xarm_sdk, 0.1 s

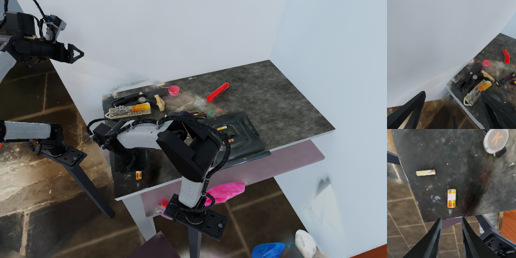R 40 -51 74, 12 9 -99, 58 -82 -1, 35. L 277 350 313, 84 -2 -54, -1 -100 2, 94. Camera -246 -417 806, 58 27 -77, 42 -91 0
right.set_servo_cartesian([39.7, -51.3, 73.9, -179.6, -8.8, 35.1])
right.set_gripper_position(316)
left.set_servo_cartesian([276.8, 350.0, 312.5, 177.9, -57.1, 1.1])
left.set_gripper_position(850)

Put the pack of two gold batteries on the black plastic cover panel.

right.set_servo_cartesian([44.6, -47.3, 70.7, -180.2, -9.8, 34.1])
left.set_servo_cartesian([276.8, 349.9, 312.7, 177.9, -57.1, 1.1])
